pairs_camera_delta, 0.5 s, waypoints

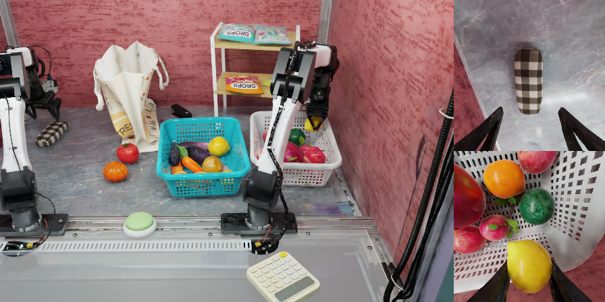R 296 -94 1404, 5 80 60, 19 -59 78, 53. L -638 -122 1487, 4 72 69, 99 8 -14, 84. Camera 761, 0 -86 -52

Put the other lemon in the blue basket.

R: position x=-15 y=-36 z=-24 rotation rx=+0.6 ry=+1.5 rz=+0.3 grip=-6 | L: position x=+0 y=+0 z=+0 rotation rx=+0.1 ry=+0.0 rz=+0.0
